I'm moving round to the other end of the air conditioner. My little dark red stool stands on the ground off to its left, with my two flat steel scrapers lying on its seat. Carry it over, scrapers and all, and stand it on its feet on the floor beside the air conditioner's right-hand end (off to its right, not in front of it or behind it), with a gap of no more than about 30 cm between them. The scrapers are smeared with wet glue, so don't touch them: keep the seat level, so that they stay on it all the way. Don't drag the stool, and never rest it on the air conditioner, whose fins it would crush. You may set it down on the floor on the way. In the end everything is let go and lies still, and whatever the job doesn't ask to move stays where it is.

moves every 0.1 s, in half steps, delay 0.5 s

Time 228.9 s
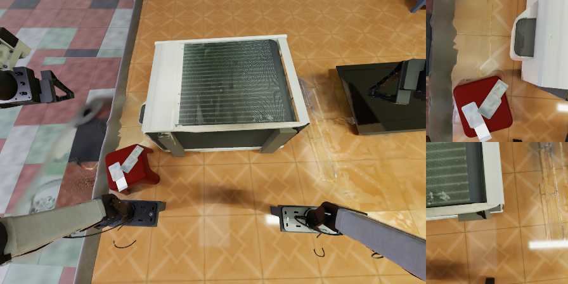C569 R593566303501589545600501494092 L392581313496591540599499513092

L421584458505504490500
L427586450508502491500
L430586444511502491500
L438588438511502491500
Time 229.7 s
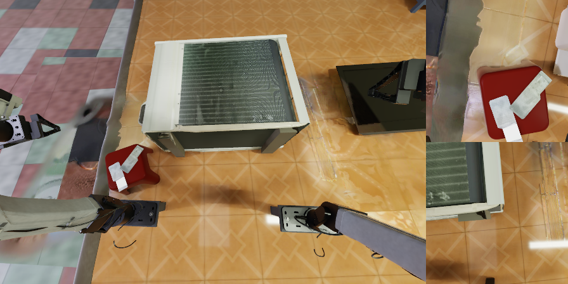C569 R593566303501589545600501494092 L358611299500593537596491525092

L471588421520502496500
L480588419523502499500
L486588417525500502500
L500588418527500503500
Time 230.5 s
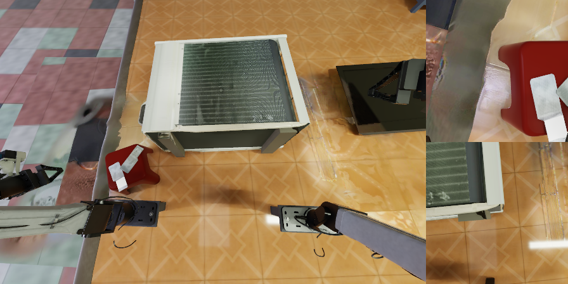C569 R593566303501589545600501494092 L342643269502588547592480534092

L551590440533496514500
L564588452534494518500
L569586461534492524500
L578578477535488528500
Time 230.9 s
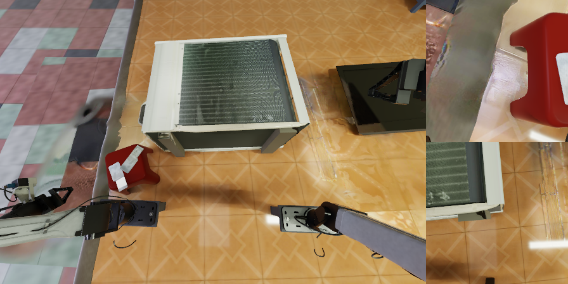C569 R593566303501589545600501494092 L343660253498583556590477537092

L579570490533486532500
L571554505530488532500
L556540512526488533500
L537522515519492531500
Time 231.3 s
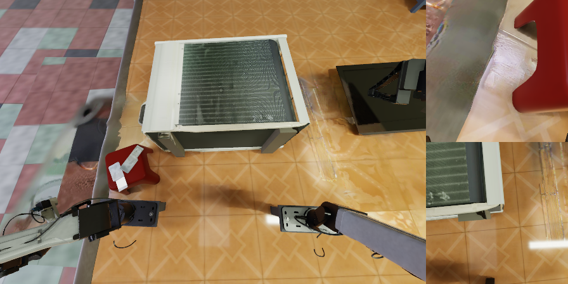C569 R593566303501589545600501494092 L353677241491575566587474542092

L524510516514492528500
L508500512508496522500
L501494510507498515500
L495492507505498512500
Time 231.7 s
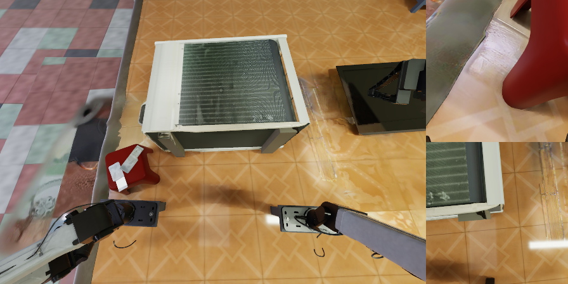C569 R593566303501589545600501494092 L367691237477563574585476547092

L497492505505498509500
L497492505507498508500
L498492507507498508500
L498492507505498506500
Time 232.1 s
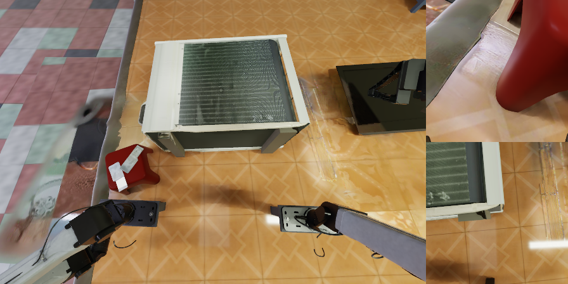C569 R593566303501589545600501494092 L371694239468557576585481549092

L500494506507496505500
L500494506507496505500
L500494506507496505500
L497494505505498506500
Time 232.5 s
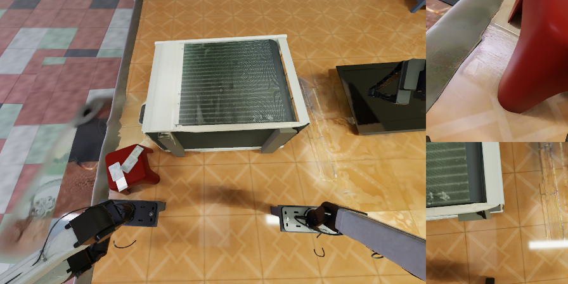C569 R593566303501589545600501494092 L371694239468556576586483549092

L497492505505498506500
L498494504504498505500
L498494504
L498494504
L498494504
L498496504
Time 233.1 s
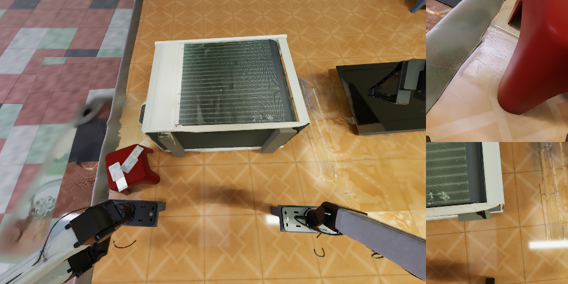C569 R593566303501589545600501494092 L371694239467555576586484549092

L498496504
L500496503
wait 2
L499506508505498503500
L501514513510496505500
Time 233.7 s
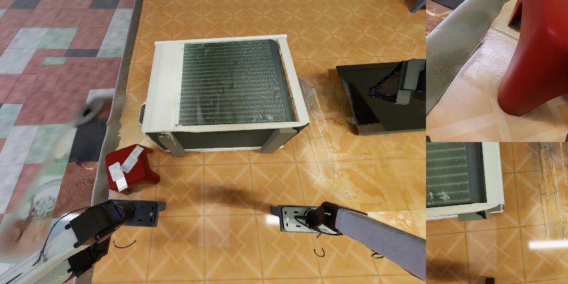C569 R593566303501589545600501494092 L371694239466555577586484549092

L498528523515494508500
L490538522517492514500
L487542530520490520500
L488540535521490524500
L488524529518492521500
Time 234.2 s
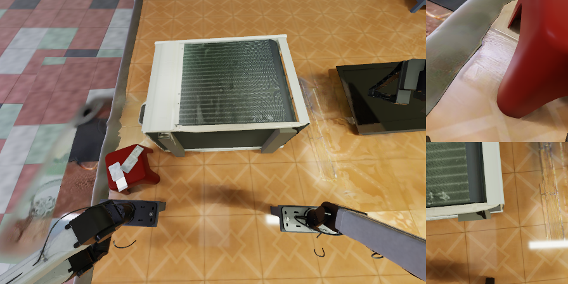C569 R593566303501589545600501494092 L372694240466553578585483549092

L487514527518496521500
L483510523514498522500
L484512522511500525500
L487506519509500519500
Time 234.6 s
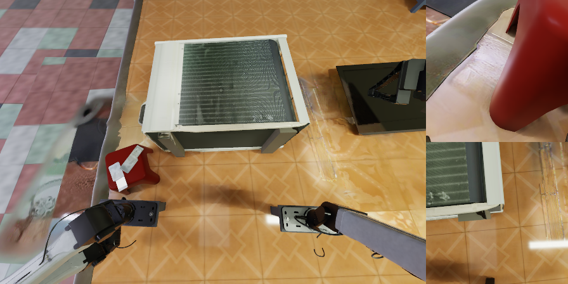C569 R593566303501589545600501494092 L373701245460544580584483552092

L486504515507502518500
L488502513507502515500
L491504514505502514500
L492502515505502514500
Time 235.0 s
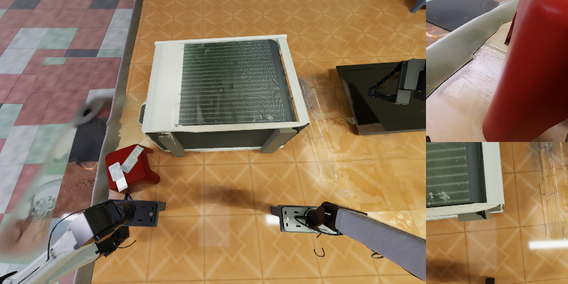C569 R593566303501589545600501494092 L373705250454533582584485553092

L495502515505504512500
L493502514506504510500
L491502508505502509500
L490502504502502509500
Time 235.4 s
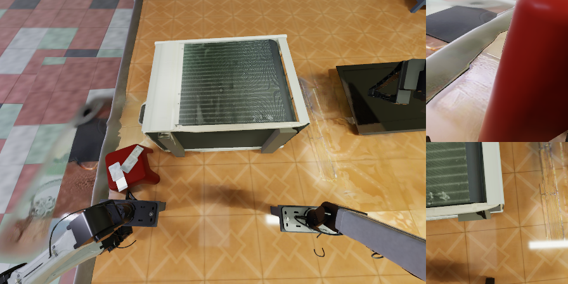C569 R593566303501589545600501494092 L373706253452527584585489552092

L490500501501502507500
L490502498
L490502498
L492502499
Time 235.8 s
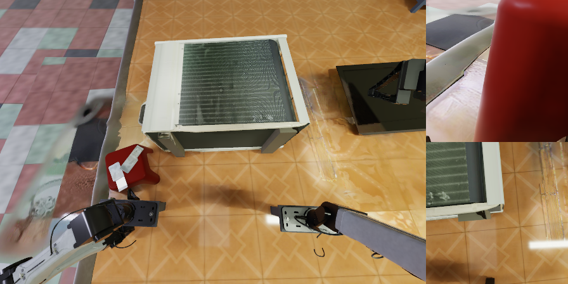C569 R593566303501589545600501494092 L373707256452523585586491551092

L494502500
L494502500
L494502500
L494502500
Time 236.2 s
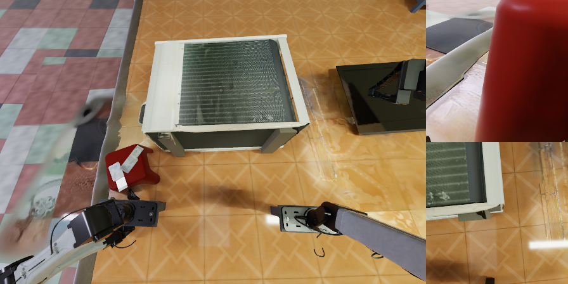C569 R593566303501589545600501494092 L373707256452521585586492550092

L494502500
L494502500
L496502501
hold
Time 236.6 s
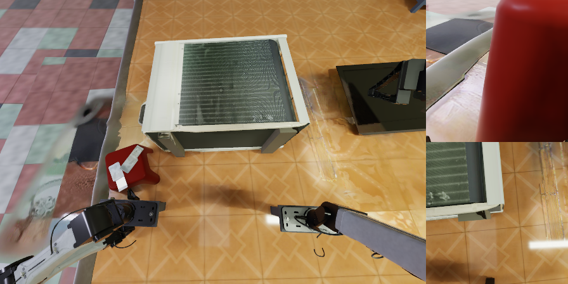C569 R593566303501589545600501494092 L373707256452521585586493550092

hold
hold
hold
L498498504501500502500
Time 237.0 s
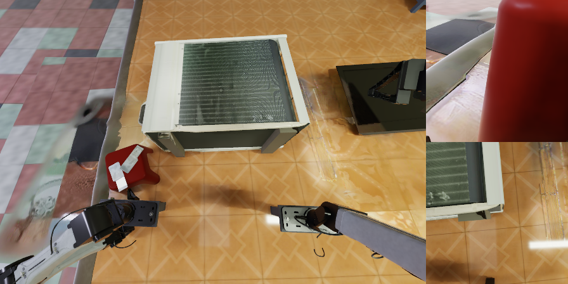C569 R593566303501589545600501494092 L372707256452521585586494550092

L498498510504502505500
L500494518507504508500
L501492520508504509500
L501492513507502508500
L499490511507502508500
L498490513504504510500
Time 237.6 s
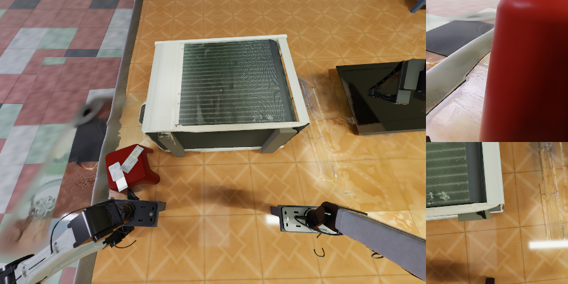C569 R593566303501589545600501494092 L372707256452520586587496549092

L498490513504504510500
L502490511504504507500
L505488512505504506500
L504492507502502506460
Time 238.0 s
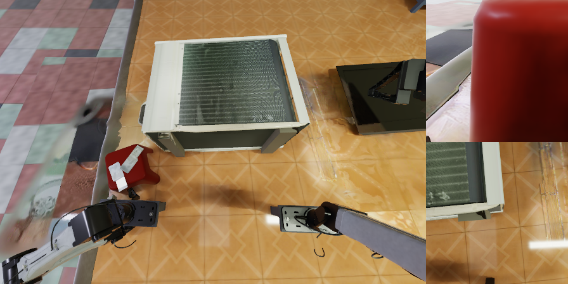C569 R593566303501589545600501494092 L372706259454515587588499547092

L501496504501500504460
L500498500500500503460
L503496503502500499460
L503496503502500499460
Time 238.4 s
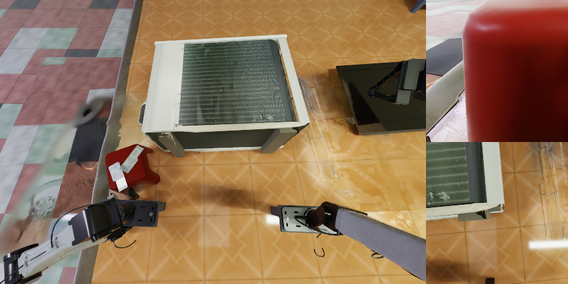C569 R593566303501589545600501494092 L372705261456512589590504544092

L503498500502500496468
L504498502502500493468
L503498500502500496469
hold
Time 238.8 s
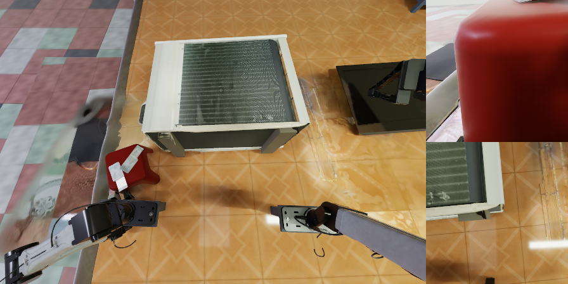C569 R593566303501589545600501494092 L372705261456510589590508543037

hold
hold
hold
L503490500
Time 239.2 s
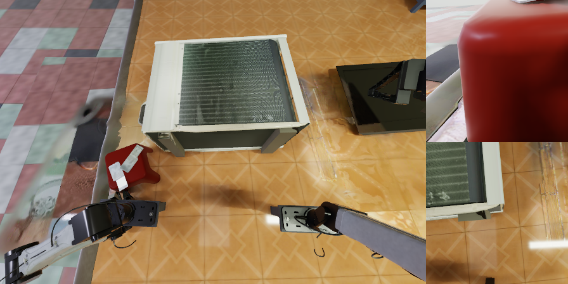C569 R593566303501589545600501494092 L372705262456510589590508543032

L500482500
L500464500
L497446500
L489424496
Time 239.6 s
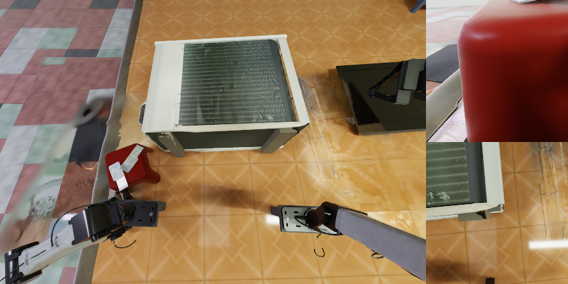C569 R593566303501589545600501494092 L372705262456510589590509543032

L483406496507496499490
L483398496513494499490
L487398501519494494490
L491408502523494493490
